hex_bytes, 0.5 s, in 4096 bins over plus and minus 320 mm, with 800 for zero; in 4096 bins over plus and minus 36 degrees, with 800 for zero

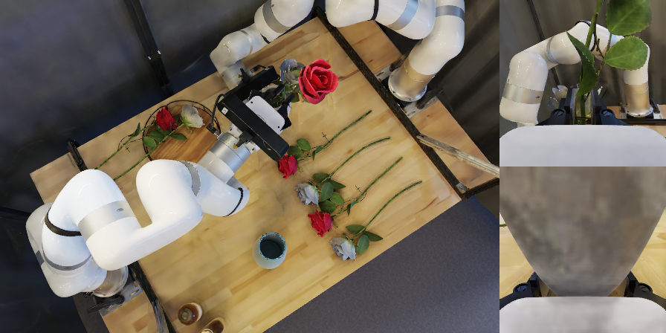R 68 1235 471, 54 27 -80, -83 0 -56, 76. L 89 907 445, 66 -4 75, 74 23 -63, 18. Camera 1258, 0 96 28, 100 0 0

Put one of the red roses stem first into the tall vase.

8008008008008008004107638117FE80B808852FFF
